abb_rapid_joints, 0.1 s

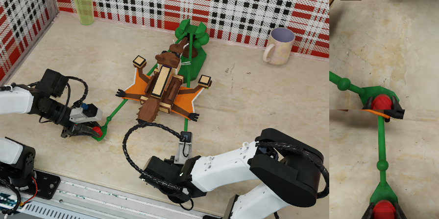R joints 82 72 21 -17 53 63, 161 -121 50, 82 11 -56, 14 -99 1, 24. L joints -9 64 21 -22 45 67, 185 156 56, 19 -75 -64, -98 -12 -15, 24. Camera -397 -216 952, 62 17 -77, 27 -96 0
T_ROB_R: MoveAbsJ [82.0,72.2,21.5,-17.3,52.8,63.2], vmax, fine, tool0;
T_ROB_R: g_MoveTo 23.7;
T_ROB_L: MoveAbsJ [-8.9,63.6,21.5,-22.4,45.5,67.3], vmax, fine, tool0;
T_ROB_L: g_MoveTo 23.7;

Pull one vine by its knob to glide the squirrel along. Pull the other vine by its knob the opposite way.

T_ROB_R: MoveAbsJ [81.3,67.3,27.1,-27.6,48.5,62.2], vmax, fine, tool0;
T_ROB_R: g_MoveTo 20.1;
T_ROB_L: MoveAbsJ [-9.3,61.0,26.2,-32.5,44.5,68.2], vmax, fine, tool0;
T_ROB_L: g_MoveTo 20.3;
